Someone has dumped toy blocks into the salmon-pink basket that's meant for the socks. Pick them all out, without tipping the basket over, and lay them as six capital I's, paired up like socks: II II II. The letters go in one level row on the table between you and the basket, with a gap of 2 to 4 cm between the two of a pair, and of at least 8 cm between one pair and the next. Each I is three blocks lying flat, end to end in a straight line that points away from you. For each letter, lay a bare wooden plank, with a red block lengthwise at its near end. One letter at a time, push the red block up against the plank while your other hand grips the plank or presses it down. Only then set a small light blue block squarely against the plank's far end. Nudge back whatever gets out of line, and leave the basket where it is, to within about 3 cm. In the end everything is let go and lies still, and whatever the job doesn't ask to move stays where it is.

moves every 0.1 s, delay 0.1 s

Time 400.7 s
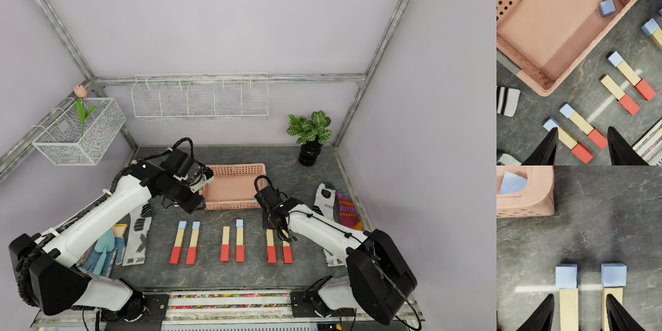C551 R521682332501595532600501496052 L453652328530593520570493429050

R528496511509498501500 L528502512496521495500
R524496512510497501500 L531503512496524494500
R516496513509497501500 L535504516497526493500
R508493515509498501500 L536508516497528492500
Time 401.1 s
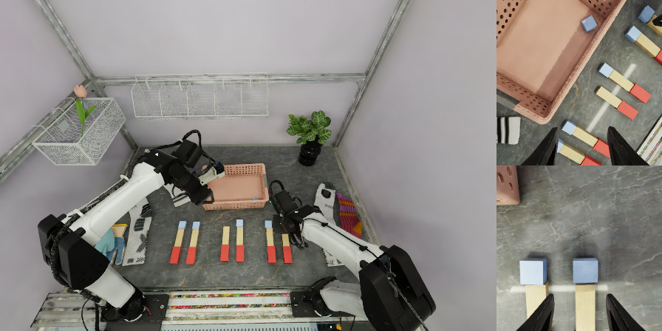C551 R531684329500594533600501497052 L460651335537592514556490418050

R499490518509497502500 L535511514498528491500
R497490518508498502500 L535512513498529490500
R498490517508499501500 L535514512499528489500
R498490516507499501500 L535516513499528488500
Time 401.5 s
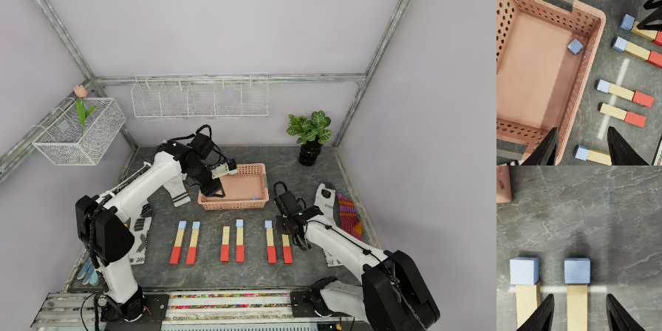C551 R534685329499594534600502498052 L471654345546588504530488406050

R498490516508500501500 L533519511499528487500
R499490516508500501500 L533521511500528486500
R499490516507500501500 L531523509500527486500
R500490517507500501500 L529524508501526485500
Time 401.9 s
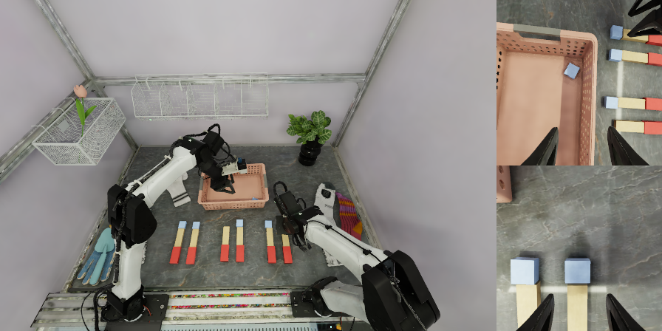C551 R534685329499594534600502498052 L479659352554584495508489401050

R499491516507500501500 L527525507501525484500
R499490516507500501500 L524524504500522485500
R499490516507500501500 L518519501499518487500
R499490516508500501500 L514517499499515488500
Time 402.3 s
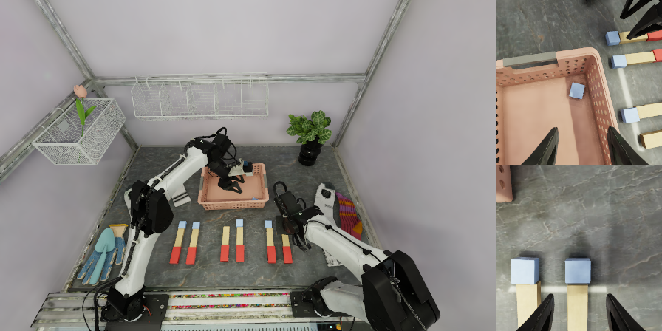C551 R534685329499594534600502498052 L487667358562577486484495401050

R498490516508500501500 L511514498499513489500
R499491516507500501500 L510513498498511490500
R499491516507500501500 L509513499498509491500
R499490516507500501500 L505512497496506494500
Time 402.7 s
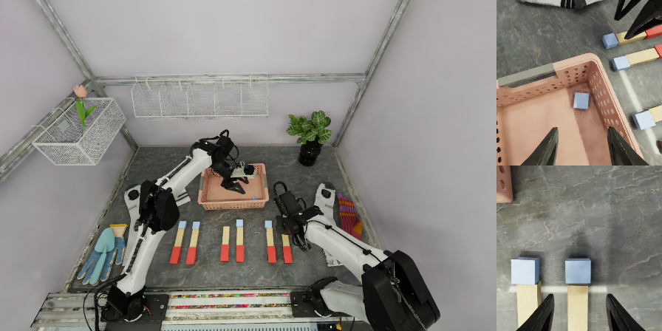C551 R534685329499594534600502498052 L492672360566572481470502405050

R499490516507500501500 L504511497495506494500
R499491516507500501500 L505511498496506494500
R499491516507500501500 L505513498496506493500
R499491516507500501500 L504516495495506494500
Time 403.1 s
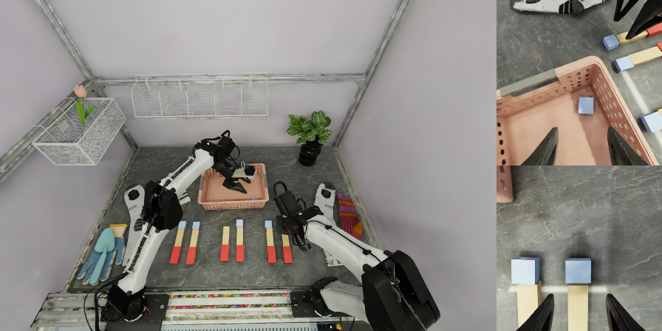C551 R534685329499594534600502498052 L493673362568570479466505406050

R499490516507500501500 L503514495494505495500
R499490516508500501500 L502511496494503496500
R499491515507500500500 L500509496494502497500
R500491514506500500500 L499507495494501497500
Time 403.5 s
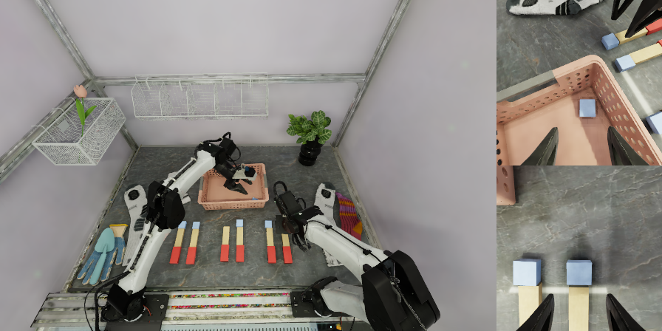C551 R533684329498594535600502499052 L494675362569569477462507408050

R500492513506500500500 L499507495494501497500
R500492513506500500500 L499507495493501498500
R500492513506500500500 L499506495494501498500
R500492512506501500500 L499506495494501498500
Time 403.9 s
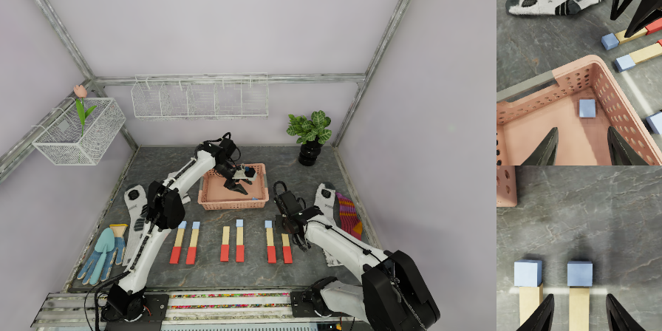C551 R533684330498593536600503499052 L495675362569568477462507408050

R500492512506501500500 L499508495493501498500
R501492512506501500500 L499508495493501498500
R501492512505501500500 L499507495493501498500
R501492512505501500500 L499508494493501498500
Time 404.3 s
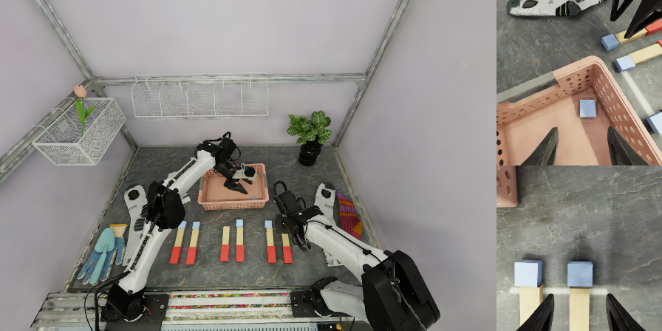C551 R533684330498593536600503499052 L495675362569568477462508408050

R501492512505501500500 L498509494493501498500
R501492512506501500500 L499510494493501498500
R501492512505501500500 L499510494493501498500
R501492512505501500500 L499510494493501498500
R501492512505501500500 L498510494493501498500
R500492512506501500500 L499509494493501498500
R500492512506501500500 L498510495493500499500
